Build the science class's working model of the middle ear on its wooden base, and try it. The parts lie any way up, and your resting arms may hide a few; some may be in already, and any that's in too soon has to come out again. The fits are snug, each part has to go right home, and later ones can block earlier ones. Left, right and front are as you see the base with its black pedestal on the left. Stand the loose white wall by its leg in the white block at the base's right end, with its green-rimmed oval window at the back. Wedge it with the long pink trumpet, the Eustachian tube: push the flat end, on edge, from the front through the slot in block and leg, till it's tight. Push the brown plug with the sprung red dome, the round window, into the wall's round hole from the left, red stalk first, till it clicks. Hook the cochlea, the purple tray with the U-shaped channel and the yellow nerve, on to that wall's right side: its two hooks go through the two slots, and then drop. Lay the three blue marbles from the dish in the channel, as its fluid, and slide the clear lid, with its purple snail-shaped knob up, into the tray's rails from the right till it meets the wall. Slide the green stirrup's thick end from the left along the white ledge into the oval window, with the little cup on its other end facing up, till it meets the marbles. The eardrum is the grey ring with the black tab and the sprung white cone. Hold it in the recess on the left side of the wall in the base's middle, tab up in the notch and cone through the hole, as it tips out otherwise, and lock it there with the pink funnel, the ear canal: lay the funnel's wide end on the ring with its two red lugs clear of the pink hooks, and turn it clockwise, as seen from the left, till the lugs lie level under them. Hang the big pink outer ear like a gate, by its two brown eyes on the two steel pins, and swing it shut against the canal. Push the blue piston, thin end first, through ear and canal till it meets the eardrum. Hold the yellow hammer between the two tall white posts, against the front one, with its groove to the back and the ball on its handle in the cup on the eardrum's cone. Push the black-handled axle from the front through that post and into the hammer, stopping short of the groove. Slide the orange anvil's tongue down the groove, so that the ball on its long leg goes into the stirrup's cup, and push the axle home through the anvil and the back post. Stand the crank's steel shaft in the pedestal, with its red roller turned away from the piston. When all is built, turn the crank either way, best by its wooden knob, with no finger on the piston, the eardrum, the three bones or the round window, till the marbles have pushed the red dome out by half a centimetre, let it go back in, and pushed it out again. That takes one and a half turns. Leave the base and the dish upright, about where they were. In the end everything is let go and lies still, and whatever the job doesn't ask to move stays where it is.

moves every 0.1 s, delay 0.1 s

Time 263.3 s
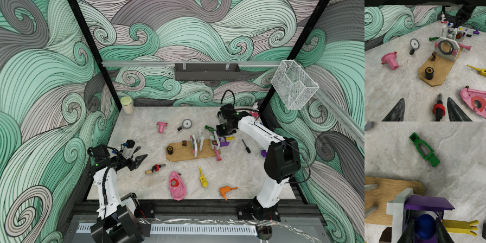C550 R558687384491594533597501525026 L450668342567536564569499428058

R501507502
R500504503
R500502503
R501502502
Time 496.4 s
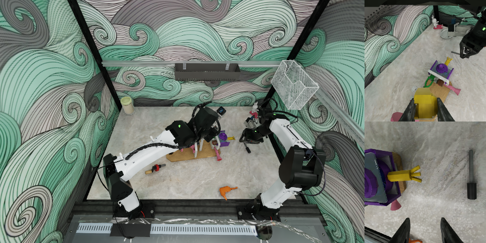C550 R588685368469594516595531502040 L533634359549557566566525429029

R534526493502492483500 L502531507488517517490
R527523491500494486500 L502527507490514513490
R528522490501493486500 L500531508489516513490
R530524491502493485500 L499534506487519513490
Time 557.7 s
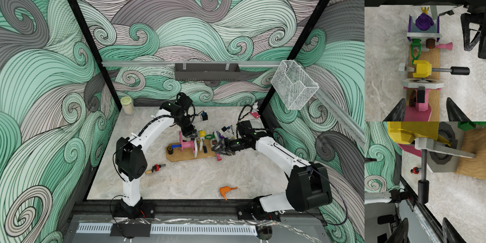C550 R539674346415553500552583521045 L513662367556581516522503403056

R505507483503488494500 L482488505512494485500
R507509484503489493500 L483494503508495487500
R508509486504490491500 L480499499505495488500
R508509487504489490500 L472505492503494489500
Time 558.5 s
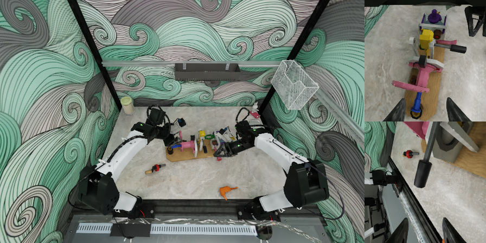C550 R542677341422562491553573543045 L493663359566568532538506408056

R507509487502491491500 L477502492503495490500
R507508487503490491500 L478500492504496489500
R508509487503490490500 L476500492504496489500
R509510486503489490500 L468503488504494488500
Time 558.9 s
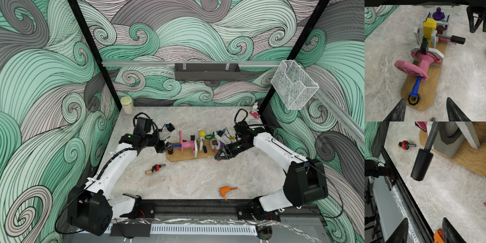C550 R543679339426567488553568551045 L484664354568562538546505411056

R508509487501491491500 L477500491504496490500
R509509486502490490500 L478499491506497490500
R509509485502489490500 L475499492508498490500
R510509484503488489500 L467502490509496490500
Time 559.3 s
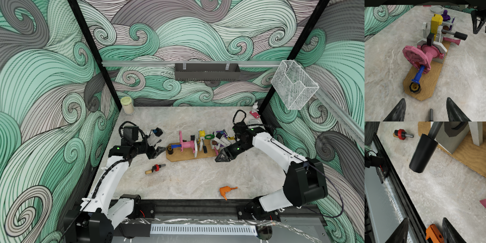C550 R544681337432572485551561560045 L473665350569555547555502417056

R511510483503488488500 L466501488509496490500
R512510482504487488500 L467502486509496491500
R512509482503487488500 L470503485507497491500
R513510479504486487500 L471505485505497491500
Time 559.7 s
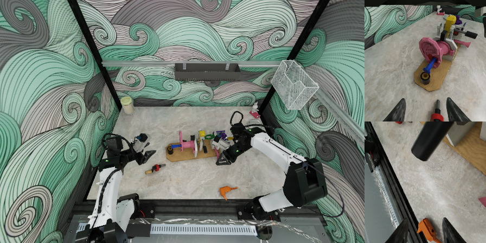C550 R545684334441578482547552571045 L457667346566544562568503426056

R515510477505484486500 L472505486504497490500
R516511474507482485500 L484504489503500492500
R519512473507482484500 L498502492502504494500
R520513471507482483500 L507502495501506496500
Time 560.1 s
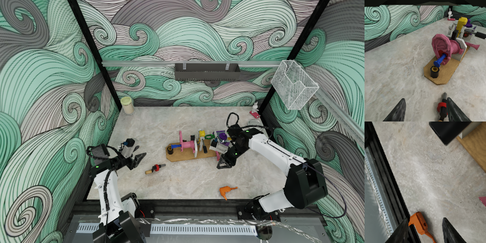C550 R547687330452586481538540583045 L449667343563538568573501431056

R521514472507482483500 L506501498501505496500
R521514473507482483500 L504501499501504497500
R522513474507482483500 L503501499501503497500
R522513475508482483500 L503501499500502497500
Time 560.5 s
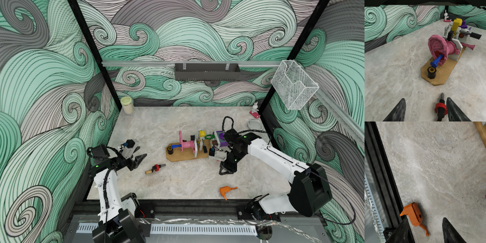C550 R549690325464592482527528592045 L450667343565537566571502429056

R522513476508482483500 L502501500
R523513477509482483500
R522512480510482483500
R522512481510482483500
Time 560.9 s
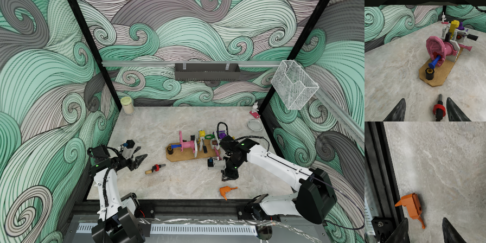C550 R551694319479597486510516598045 L450667342567535565570500428056

R521511483510483484500
R519509487507488487500
R518507489506491489500
R516506490505492490500
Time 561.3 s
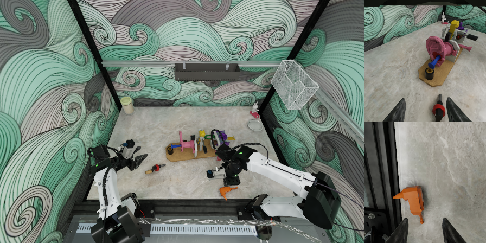C550 R554696314491599493493507600045 L450668342567535565570499428056

R515506488504492491500
R515506489504493491500
R515506490504493492500
R515505490504493491500
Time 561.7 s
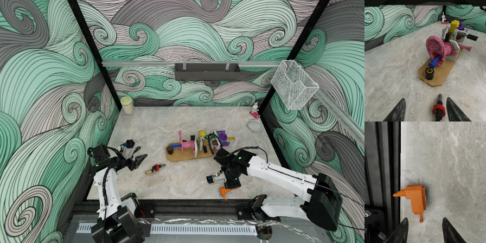C550 R554698312496600497484502599045 L450668343567535565570499428056

R515505490503494492500
R515503493502496493500
R515503495501499494500
R514502496501500494500
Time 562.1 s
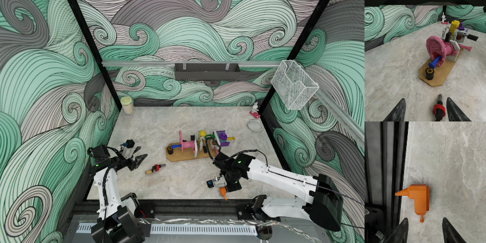C550 R555699310499600499478500598045 L450668343567535565570499428056

R513502496501500494500
R513501495500500494500
R513501495500501495500
R512501495500501495500
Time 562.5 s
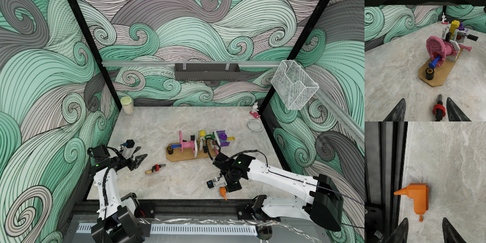C550 R555699310500600500478500597045 L450668343567535565570499428056

R510501496499501496500
R507500497499501497500
R504500498
R502500499
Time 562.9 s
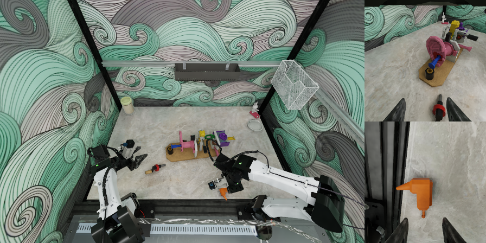C550 R558699309503600500477501597045 L450668343567535565570499428056

hold
hold
hold
R497508502
R496515503501500502500
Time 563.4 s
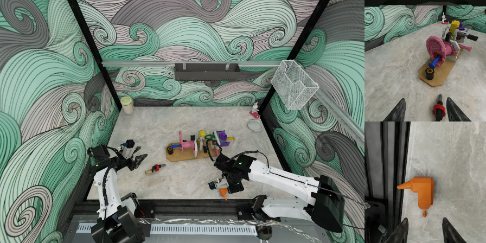C550 R559699309504600500478501598045 L450668343567535565570499428056

R495520504
R493522505
R492521506
R492519505502499502500
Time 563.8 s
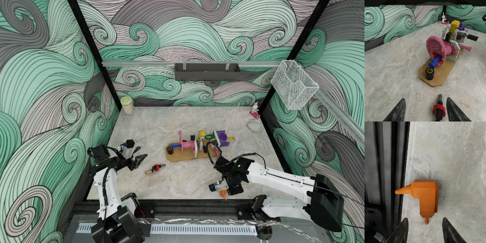C550 R559705308505600499478502598045 L450668343567535565570499428056

R493515505
R493510505
R494509505
R495509504501500501500
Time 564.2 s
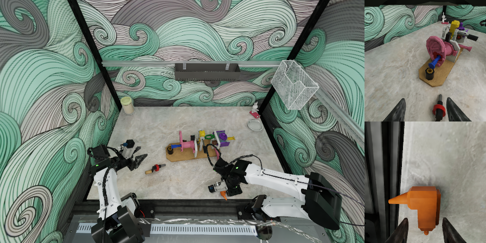C550 R559709309504600500478501598045 L450668343567535565570499428056

R496511503
R497511503500500500500
R497510503
R496507503
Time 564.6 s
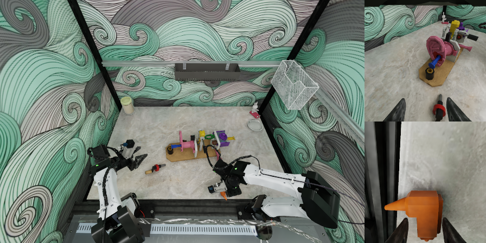C550 R560712308505600499478502598045 L450668343567535565570499428056

R495505503
R495503503
R496503503
R497503503
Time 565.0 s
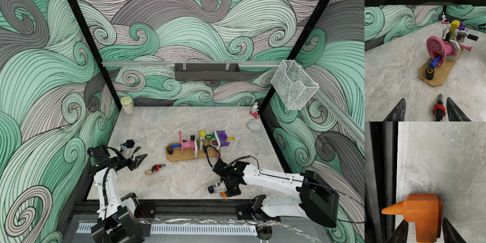C550 R559713309504600500478501598045 L450668343567535565570499428056

R497503502
R498502502
R498501501
hold
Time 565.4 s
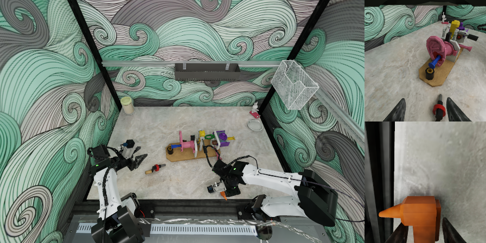C550 R559713309504600500478501598045 L450668343567535565570499428056

hold
hold
hold
R500500500500499499460
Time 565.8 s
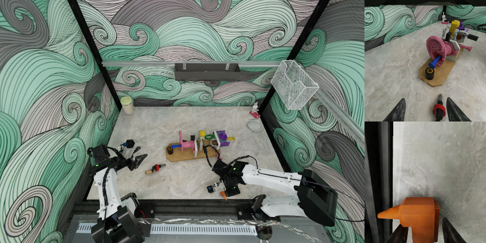C550 R558713309504600500478501598045 L450668343567535565570499429056

R500500500500499499460
R500500500500500500475
R500500500500500500474
R500500500500500500474
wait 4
R502490499499500499490
R503480497
R502472499
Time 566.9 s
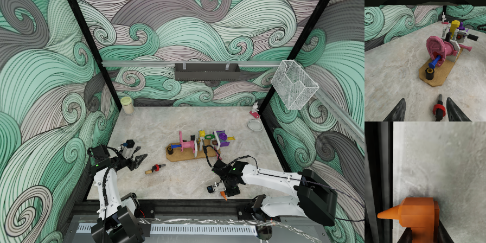C550 R559713309506600499478502598026 L450668343567535565570499429056

R498467502501500501490
R485469507501503502490
R475473510501505501490
R475480509500506500490
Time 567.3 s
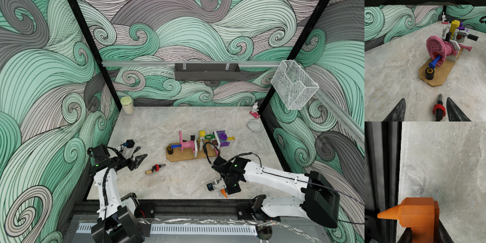C550 R555704311504600500479500598026 L450668343567535565570499429056

R471483505500507500490
R469483500499507500490
R462480499500507500490
R472484500500506501490
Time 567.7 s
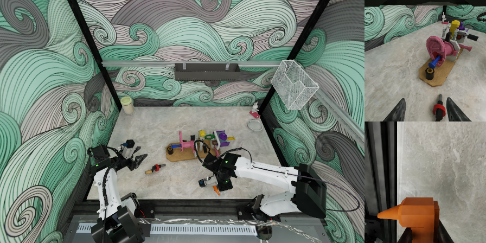C550 R546701312505600500481501598026 L450668343567535565570499429056

R472485499500506501490
R471486496499504500490
R460485495499503501490
R468488497500503501490
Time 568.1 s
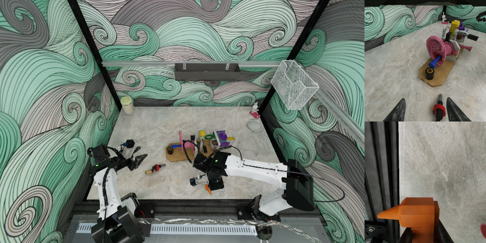C550 R533697311505600501483500599026 L450668343567535565570499429056

R470492502499504501490
R469495506499504500490
R460497510499503501490
R470497507
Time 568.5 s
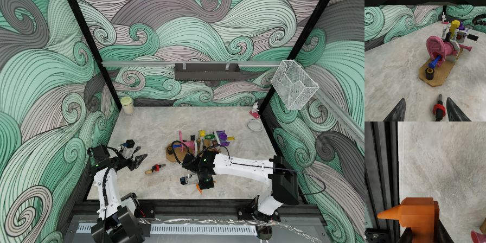C550 R522697313505600501485500599026 L450668343567535565570499429056

R477501514499503502490
R480505522499503501490
R474509531499504502490
R480507526500503502490
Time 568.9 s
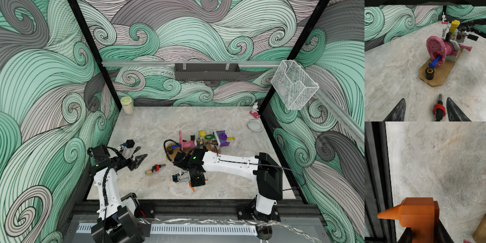C550 R515699318506600500487500599026 L450668343567535565570499429056

R485508529
R487508530500500503490
R486509534501500503490
R489508529501500503490
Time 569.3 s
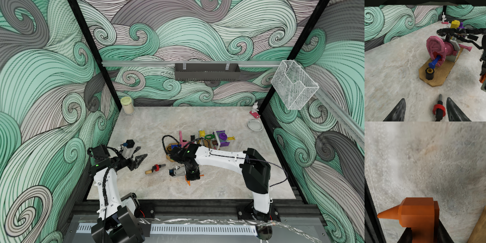C550 R512703325506600500489501599026 L450668343567535565570499429056

R491509519501499503490
R492509513501499503490
R492510511501499503490
R494510511501500503490
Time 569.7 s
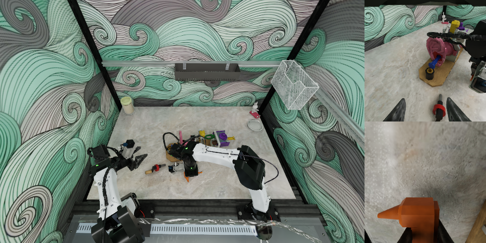C550 R510708330506600500489501599026 L450668343567535565570499429056

R496509510
R498509508
R499511505
R500512504
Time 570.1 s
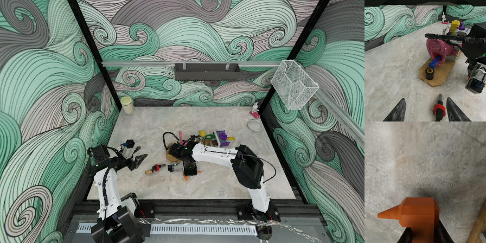C550 R509710332504600501489500599026 L450668343567535565570499429056

R500512504
R500509504
R500506504
R500503504
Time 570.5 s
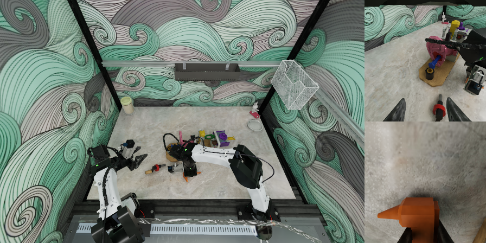C550 R509712332504600501489500599026 L450668343567535565570499429056

R500503504
R501503503
R501502503
R501501501
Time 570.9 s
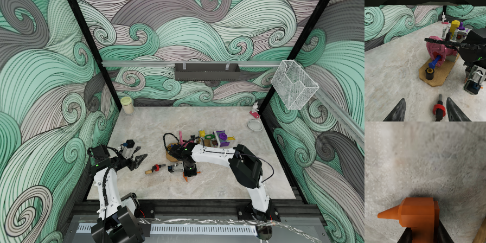C550 R509713332503600501489499599026 L450668343567535565570499429056

hold
hold
hold
R500500499499500500518
R500500499499500500518
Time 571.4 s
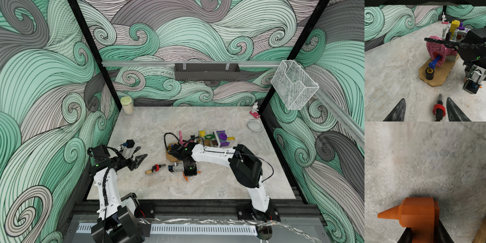C550 R509713333503600501489499599026 L450668343567535565570499429056

R500500499499500500516
hold
hold
hold
